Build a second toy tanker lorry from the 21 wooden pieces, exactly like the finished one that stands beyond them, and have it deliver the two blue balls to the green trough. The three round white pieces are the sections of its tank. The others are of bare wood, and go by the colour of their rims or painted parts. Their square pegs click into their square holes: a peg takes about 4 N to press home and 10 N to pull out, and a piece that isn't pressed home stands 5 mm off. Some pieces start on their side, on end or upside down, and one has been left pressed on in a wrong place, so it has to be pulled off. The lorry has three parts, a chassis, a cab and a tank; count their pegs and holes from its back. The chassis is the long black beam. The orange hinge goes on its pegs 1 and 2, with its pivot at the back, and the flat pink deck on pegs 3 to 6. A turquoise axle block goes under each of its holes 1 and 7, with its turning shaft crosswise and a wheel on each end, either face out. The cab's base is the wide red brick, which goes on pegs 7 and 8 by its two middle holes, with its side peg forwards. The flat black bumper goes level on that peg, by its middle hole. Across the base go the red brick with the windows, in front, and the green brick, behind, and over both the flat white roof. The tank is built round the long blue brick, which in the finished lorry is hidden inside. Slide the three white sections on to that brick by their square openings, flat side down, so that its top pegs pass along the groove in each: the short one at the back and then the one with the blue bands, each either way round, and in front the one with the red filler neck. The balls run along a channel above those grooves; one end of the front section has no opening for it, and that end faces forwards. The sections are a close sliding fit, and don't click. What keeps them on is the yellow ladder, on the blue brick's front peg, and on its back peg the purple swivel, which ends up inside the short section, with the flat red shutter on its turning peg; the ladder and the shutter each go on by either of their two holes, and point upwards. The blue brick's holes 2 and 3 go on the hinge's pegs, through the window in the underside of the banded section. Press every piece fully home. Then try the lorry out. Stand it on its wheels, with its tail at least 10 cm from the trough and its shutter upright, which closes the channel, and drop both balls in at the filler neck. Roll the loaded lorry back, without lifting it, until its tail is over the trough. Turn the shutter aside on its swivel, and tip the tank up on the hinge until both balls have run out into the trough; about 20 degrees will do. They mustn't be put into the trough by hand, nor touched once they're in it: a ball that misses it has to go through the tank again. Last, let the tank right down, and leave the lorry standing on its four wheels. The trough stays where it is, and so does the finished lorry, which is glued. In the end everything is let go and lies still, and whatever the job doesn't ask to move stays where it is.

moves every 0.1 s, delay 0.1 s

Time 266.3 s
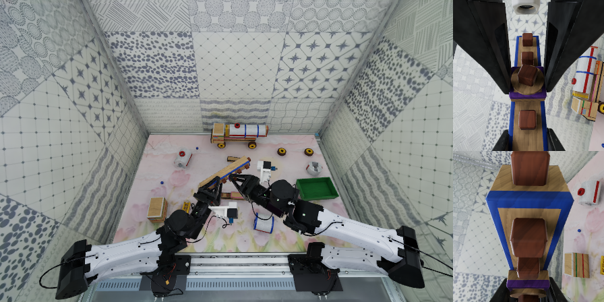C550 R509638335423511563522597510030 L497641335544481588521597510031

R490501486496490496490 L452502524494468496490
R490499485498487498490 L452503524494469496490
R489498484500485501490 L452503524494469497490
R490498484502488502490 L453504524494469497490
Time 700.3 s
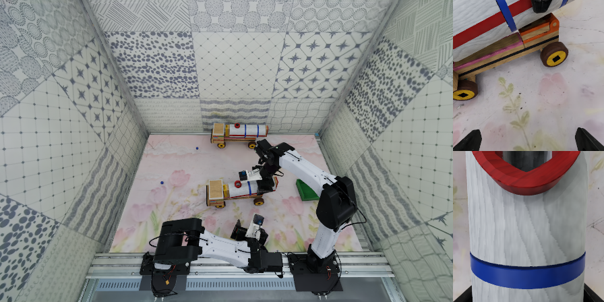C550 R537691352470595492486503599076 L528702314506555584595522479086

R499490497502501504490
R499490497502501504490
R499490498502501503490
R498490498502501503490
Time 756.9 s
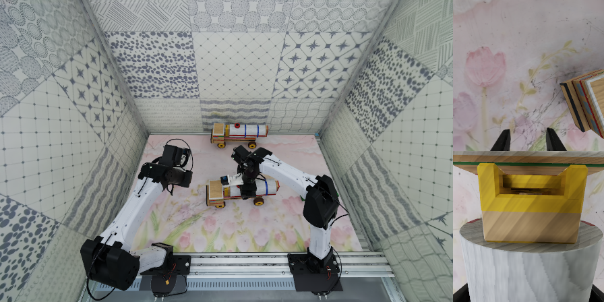C550 R522694349482598499491499600087 L460675353513589544596499473033

R500499500500502500460
R500499500500501500460
R500499500500501500460
R500499500500501500460
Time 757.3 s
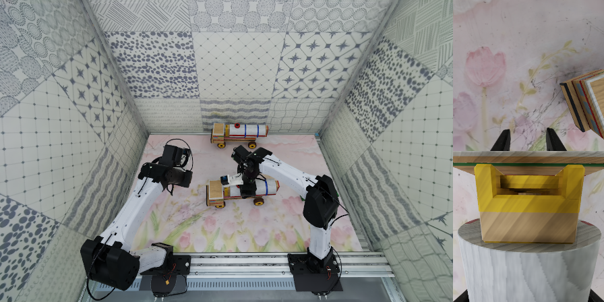C550 R522694349482598499492499600076 L460675353513589544596499473033

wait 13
R509500502
R517502502
R527502502
R535502502500498500490
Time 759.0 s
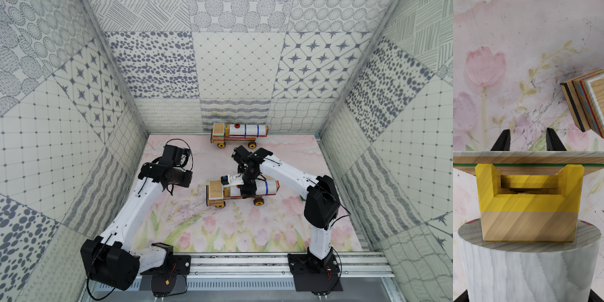C550 R523694349481598500493498600076 L460675353513589544596499473033

R539502503
R539502503499496499490
R537502503500495499490
R536502504500495499490
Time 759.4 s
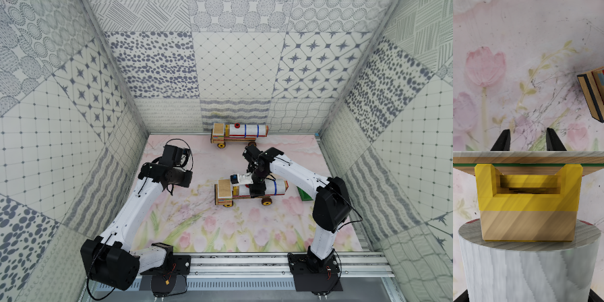C550 R533694350481598499495500600076 L460675353513589544596499473033

R528502503501495499490
R525502503501495499490
R523502502501494499490
R524502502501495499490
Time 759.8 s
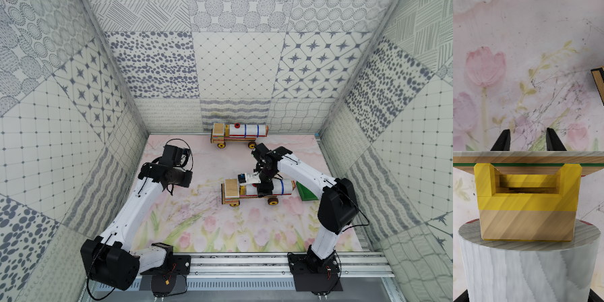C550 R540694351481598498495501600076 L460675353513589544596499473033

R522502502501495499490
R519502502502495499490
R516502502502494499490
R516502502502494499490
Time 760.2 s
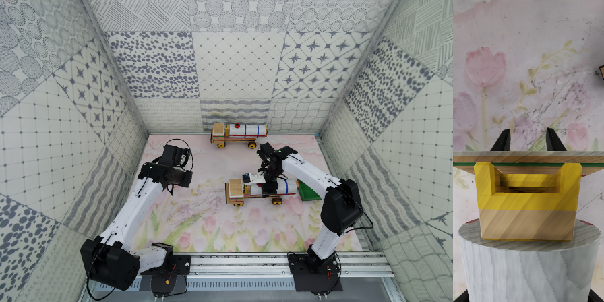C550 R545694351481598498494501600076 L460675353513589544596499473033

R517502503501495499490
R517501503501495499490
R515502502502494499490
R512502501502494499490
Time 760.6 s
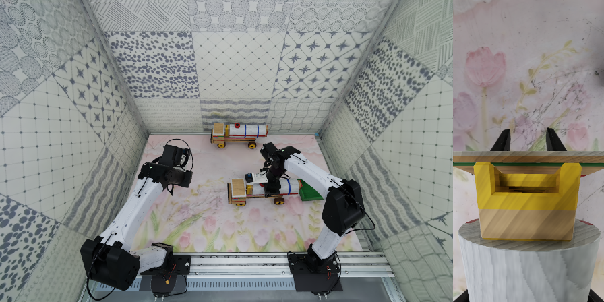C550 R548694351481598497494502600076 L460675353513589544596499473033

R510502501502494499490
R507502502502494499490
R507502502502494499490
R507502502502495499490
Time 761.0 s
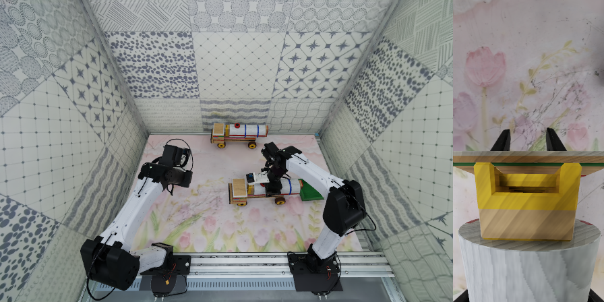C550 R549694351481598498494501600076 L460675353513589544596499473033

R507502501502495499490
R507502501502495499490
R505501502501495499490
R502501501501496499490
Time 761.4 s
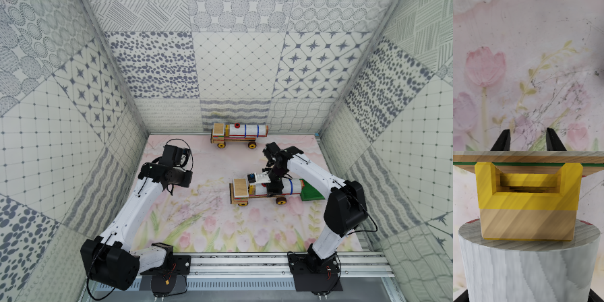C550 R550694351481598498493501600076 L460675353513589544596499473033

R500501501501496499490
R500501501501497499490
hold
hold
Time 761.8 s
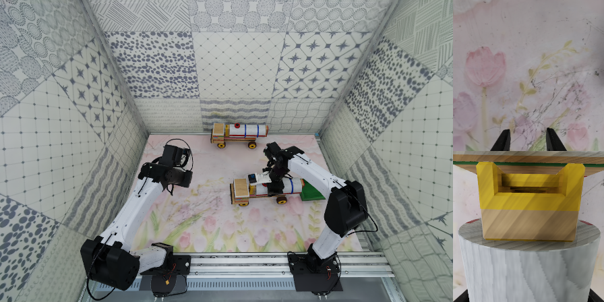C550 R551694352481598498491500600076 L460675353513589544596499473033

hold
hold
R507501500
R515502501
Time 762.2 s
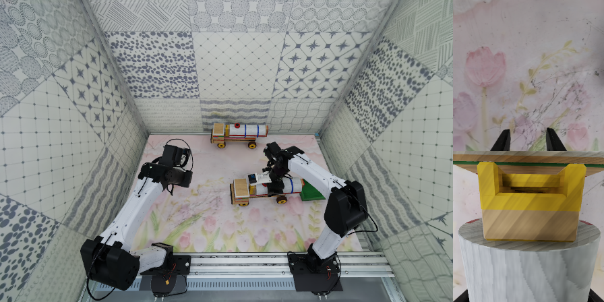C550 R551694352481598499490499599076 L460675353513589544596499473033

R523502501499499500490
R529501500
R523501499499499500490
R519501499
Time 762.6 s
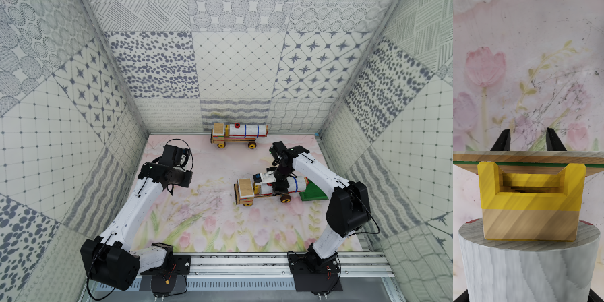C550 R557694353481598498487499599076 L460675353513589544596499473033

R516501498499499500490
R516501499
R515501498
R512501498500499500490
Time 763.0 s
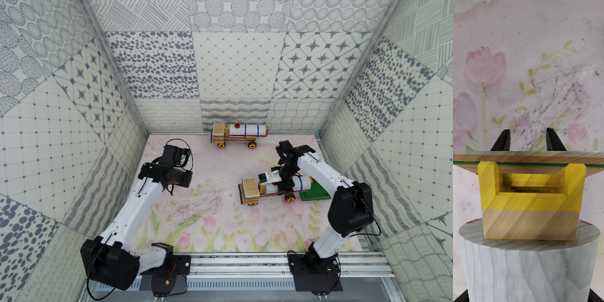C550 R563694354481598498486499599076 L460675353513589544596499473033

R510501498
R510501498
R510501498
R510501498499499500490
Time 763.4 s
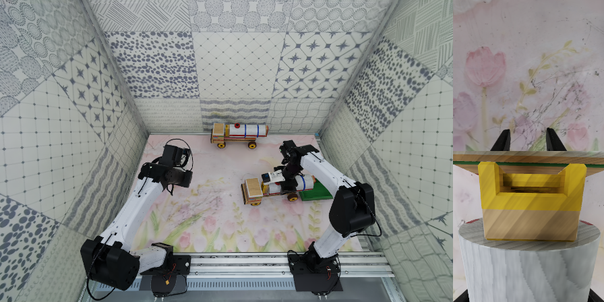C550 R565694354481598498485499599076 L460675353513589544596499473033

R508501498
R504501498
R502501497
R501501497
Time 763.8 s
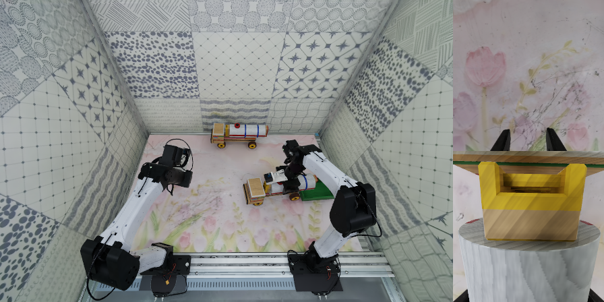C550 R568694355481598498484498599076 L460675353513589544596499473033

R501501497
R500501497
R500501497
R501501497
R501501497
R501501497
R500501497
R500501497
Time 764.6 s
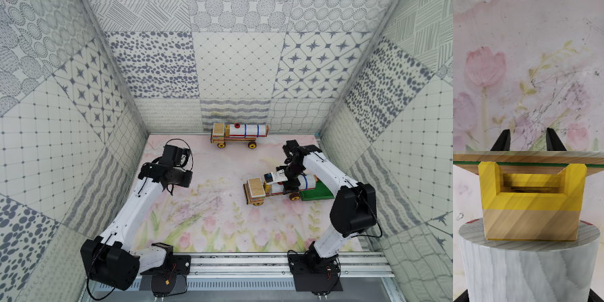C550 R568694355481598499484498599076 L460675353513589544596499473033

R500501497
R501501498
R501501498499501499514
R501501498499501499512
R500501498499501499511
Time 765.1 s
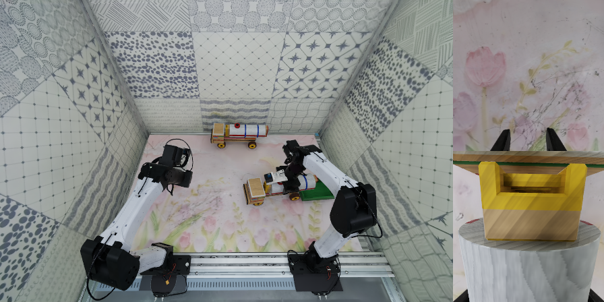C550 R568695354482598498483499598086 L460675353513589544596499473033

R499497501
R498496502
R498496502
R498496502
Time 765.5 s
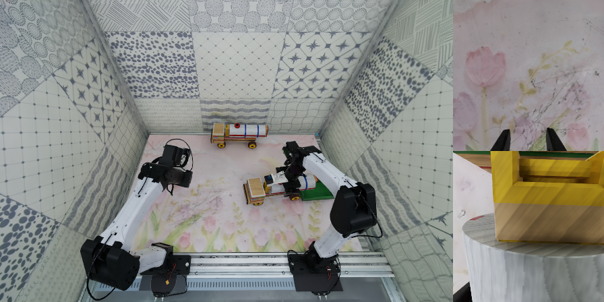C550 R569696354483598497483500598087 L460675353513589544596499473033

R498496502
R498496502
R498497502
R498498502
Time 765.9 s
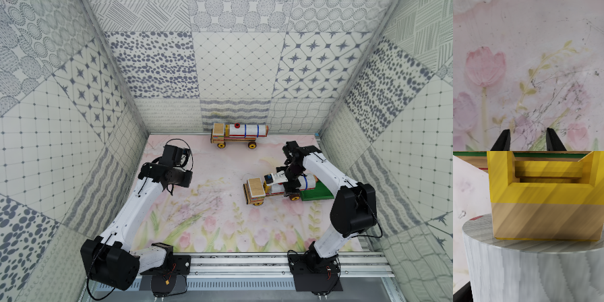C550 R569695354483598498484500599087 L460675353513589544596499473033

R498499502
R498499501
hold
hold
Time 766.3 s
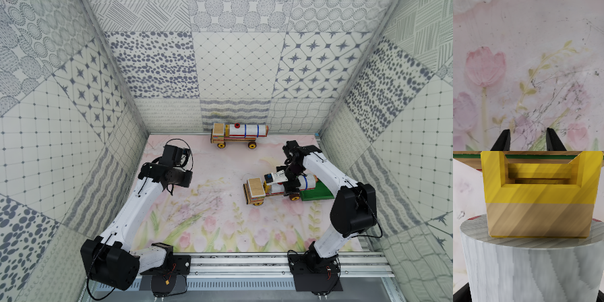C550 R569695354482598498485499599087 L460675353513589544596499473033

hold
R501490501501500501500
R503480501503500502500
R506467501505501502500
R508459499507501502500
R510457498506502502500
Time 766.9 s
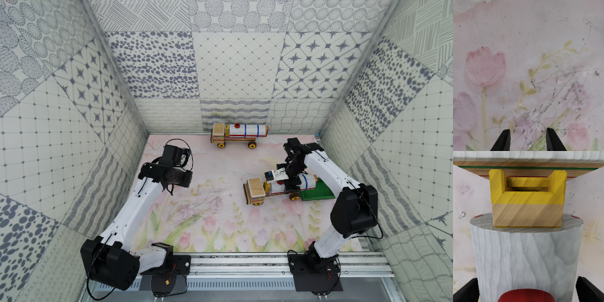C550 R568689355481598501485496599087 L460675353513589544596499473033

R510461497505503502500
R510472495502505503500
R510480494500507504500
R510484494499510504460
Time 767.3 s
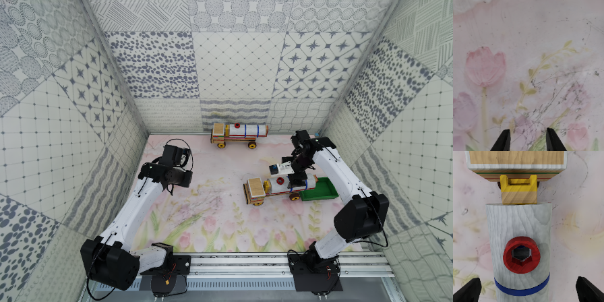C550 R570678356478597507489490599087 L460675353513589544596499473033

R510484496500511505460
R509485497501512505460
R510486497501512506460
R510488498502512506462
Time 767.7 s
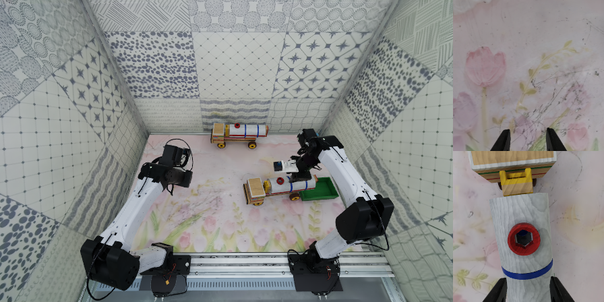C550 R573675355475597508499491600029 L460675353513589544596499473033

R510489498502512506482
R510491498502512506500
R510494498501512506500
R510497497500512506500
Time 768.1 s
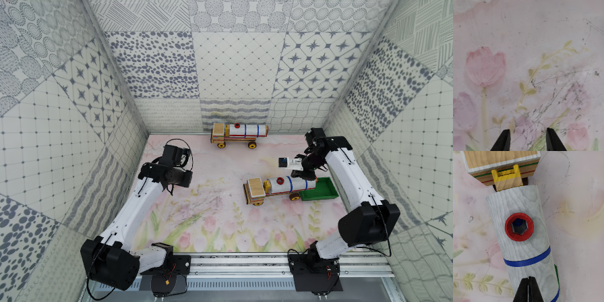C550 R576671355472595513511490599000 L460675353513589544596499473033

R510500497500512506500
R510501497500512506500
R511501498501512506500
R511500500502512506500
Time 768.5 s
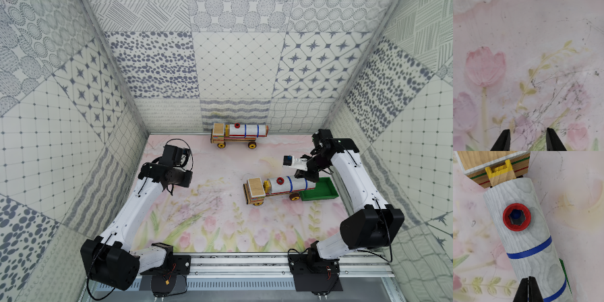C550 R579671354468594515523492597000 L460675353513589544596499473033

R511501500502511506500
R510502501503511506500
R511502501503511506500
R511503501503512506500
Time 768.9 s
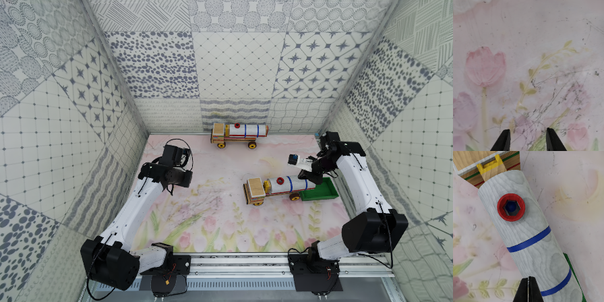C550 R582671353466592518534494594000 L460675353513589544596499473033

R511502502503512506500
R511503501503512506500
R511504501503511506500
R512504501503511506500
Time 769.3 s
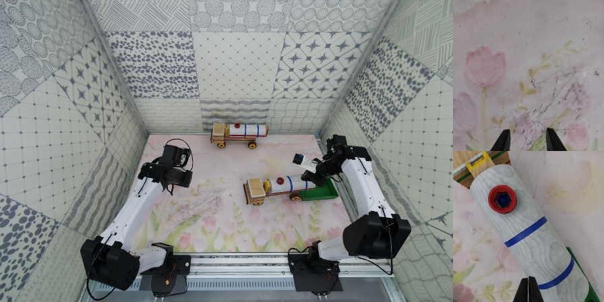C550 R586672353463590522545496589000 L460675353513589544596499473033

R512504502503511506500
R512505502503512506500
R512505501503512506500
R512505501503512506500
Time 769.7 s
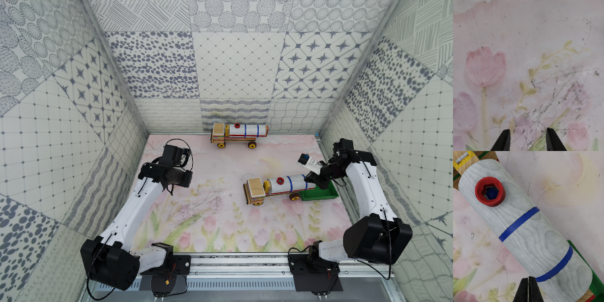C550 R589674352461588526555499583000 L460675353513589544596499473033

R512505502503511505500
R513506502503511505500
R513507501503511505500
R514507501503511506500
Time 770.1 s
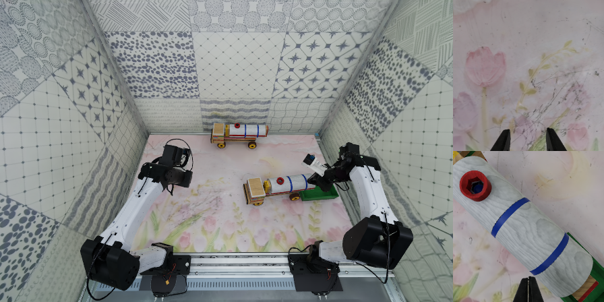C550 R594676352460586531565503576000 L460675353513589544596499473033

R513507501504511506500
R513507502504511505500
R513507501504511505500
R514507502504511505500
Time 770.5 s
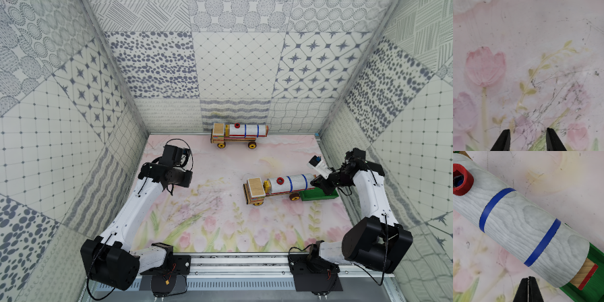C550 R597678351460584535572506569000 L460675353513589544596499473033

R515508501504511505500
R516509501504511505500
R516508501504511505500
R516508502504510504500
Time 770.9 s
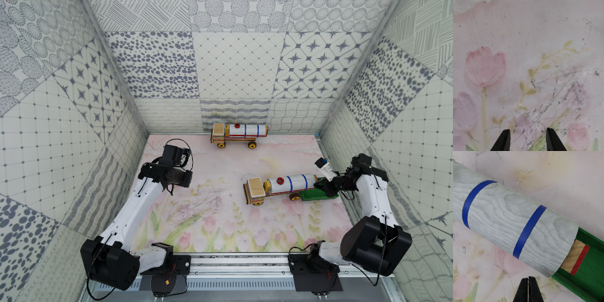C550 R602681350460582540580510560000 L460675353513589544596499473033

R514507502504509504500
R512507501504507503500
R508504501503505502500
R507504501503504502500
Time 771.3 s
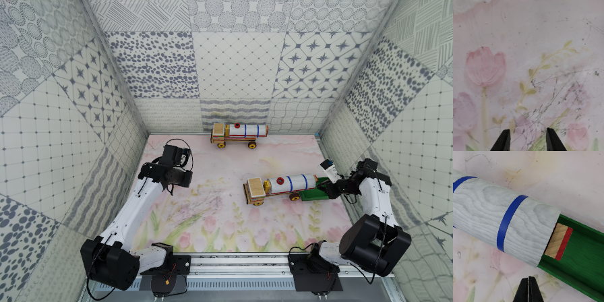C550 R606683350460581544584513552000 L460675353513589544596499473033

R508504501503504502500
R510506501503505502500
R510507500502505502500
R508507500502504502500
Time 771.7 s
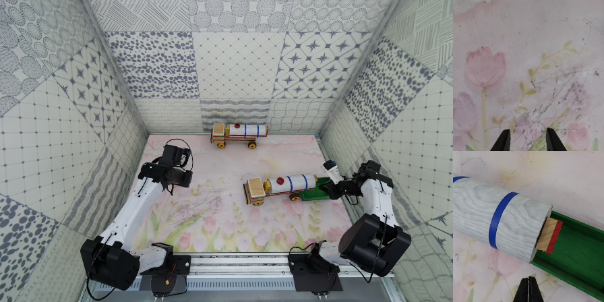C550 R608684350461580546586513549000 L460675353513589544596499473033

R505506501502503502500
R503505501
R502505501
R503504501
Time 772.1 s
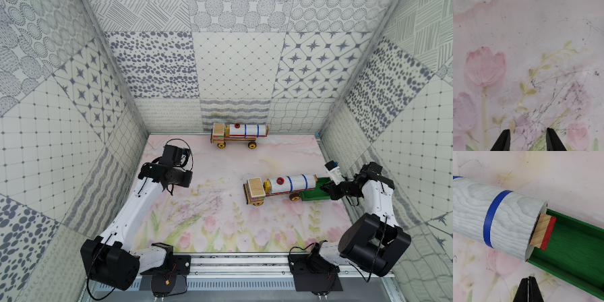C550 R609684350461579548587514548000 L460675353513589544596499473033

R503505501
R502504501
R501502501
hold
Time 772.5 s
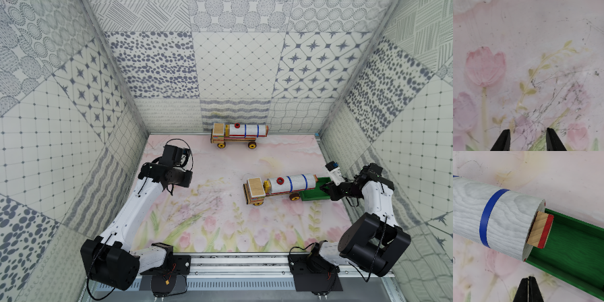C550 R609685350461578549587514547000 L460675353513589544596499473033

hold
hold
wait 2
R497501504
R495501508
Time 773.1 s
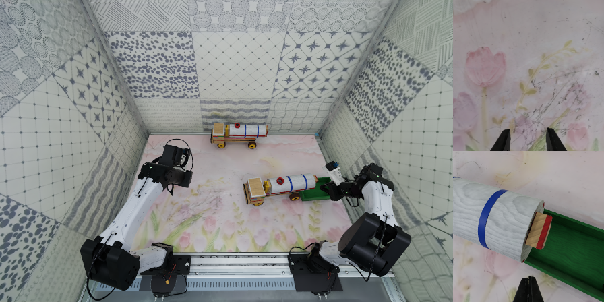C550 R610685350461578549587514547000 L460675353513589544596499473033

R494502513
R493502515
R495500517
R498497518
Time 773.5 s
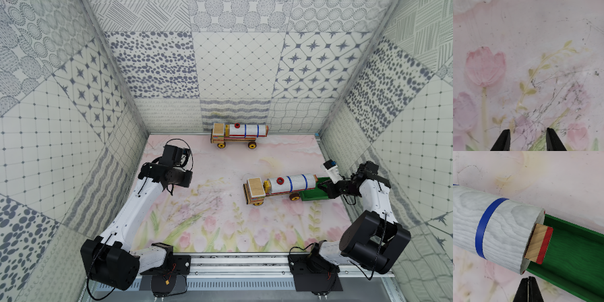C550 R607686354459577549587517547000 L460675353513589544596499473033

R500495520501500497500
R502492521502500496500
R502492522502500495500
R502492521501501495500
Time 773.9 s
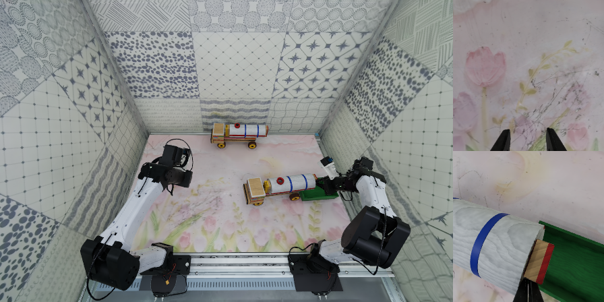C550 R606686358458577548587518547000 L460675353513589544596499473033

R502494522501501495500
R503495522501501495500
R504496517502501496500
R504497516502501496500
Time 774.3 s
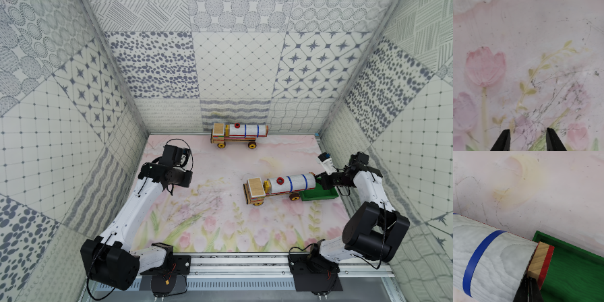C550 R605686363458577548587518546000 L460675353513589544596499473033

R504498515502500495500
R503499516502500495500
R503498513502500495500
R504498512502500495500
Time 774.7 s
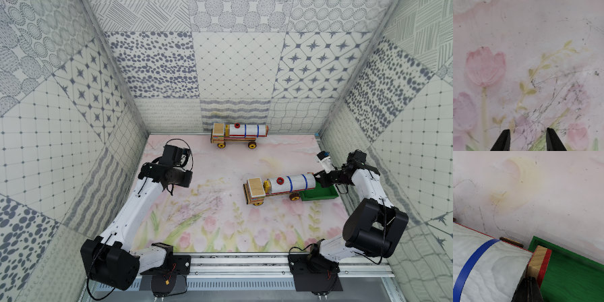C550 R605687365458577548587518546000 L460675353513589544596499473033

R504499513502500495500
R504500514502500495500
R504500513502500495500
R504498510502500495500
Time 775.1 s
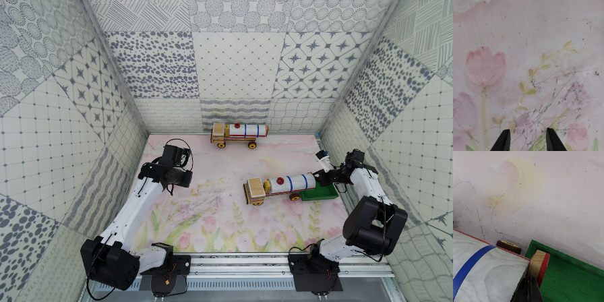C550 R605688367458577548587518546000 L460675353513589544596499473033

R504496508502500495500
R504496507501500495500
R504496507501500495500
R504496507501500495500
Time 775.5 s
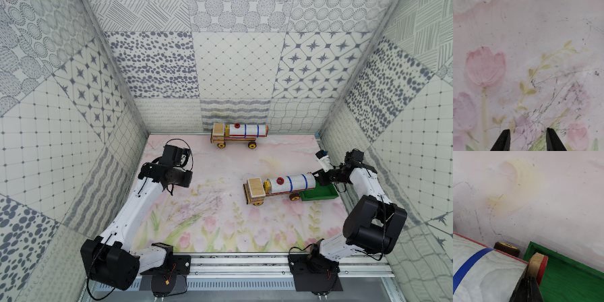C550 R605688368459577548587517546000 L460675353513589544596499473033

R503496505501500496500
R502498503
R501499501
hold
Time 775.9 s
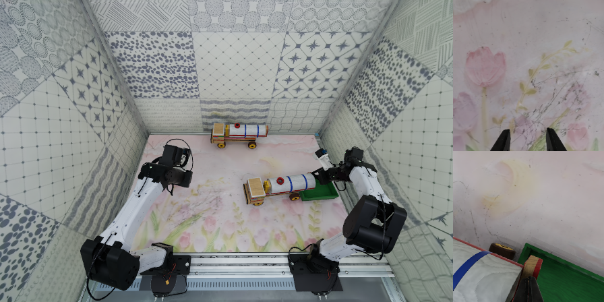C550 R606688369462579549588514546000 L460675353513589544596499473033

hold
hold
R502491497503501499500
R504483493505502498500
R505472488507500496500
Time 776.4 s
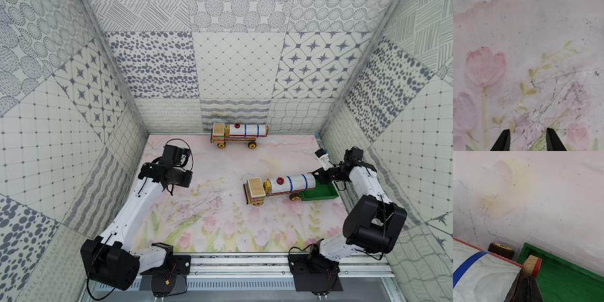C550 R606687369462579549588513546000 L460675353513589544596499473033

R505463483507498495500
R499466481504493494540
R491472481500487494540
R482481480497483493540
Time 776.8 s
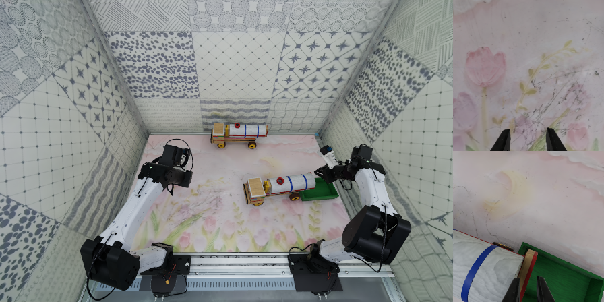C550 R607677367466576555587505549026 L460675353513589544596499473033

R478487479495481493540
R473492479494480493540
R472494480494480492522
R472496481494480492506
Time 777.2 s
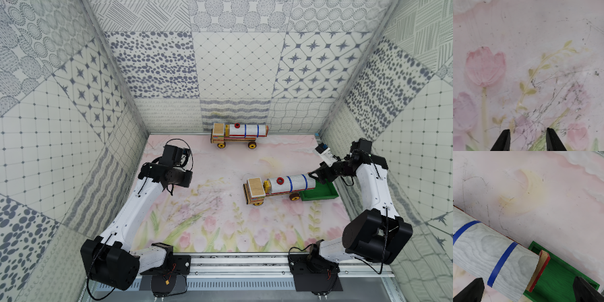C550 R601671364463580548578499563084 L460675353513589544596499473033

R473497482494481492500
R474499484493481492500
R474501484493482491500
R473502485493482491500
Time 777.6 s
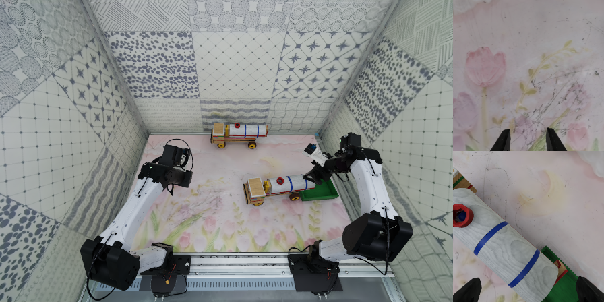C550 R591668361461584538563494577087 L460675353513589544596499473033

R474503484493482491500
R475503486493482491500
R476504486493482491500
R476505486493482491500
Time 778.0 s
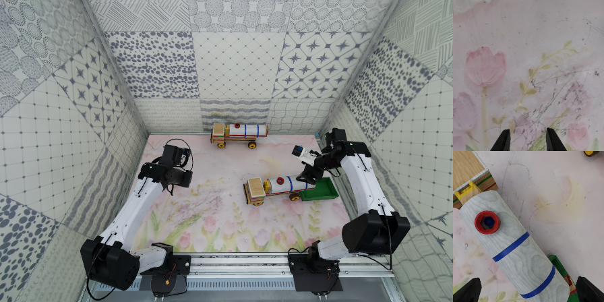C550 R581667359462588528547492588087 L460675353513589544596499473033

R476505486494482491500
R476506487494482491500
R477508487494482490500
R478509488494483490500
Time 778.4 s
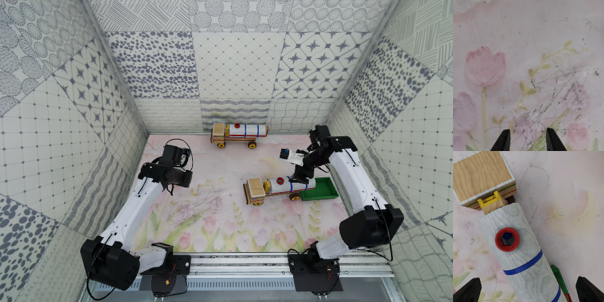C550 R570667358466592518526491596087 L460675353513589544596499473033

R480510488494483490500
R481512489494483490500
R482513489494482490500
R491511490495487492500
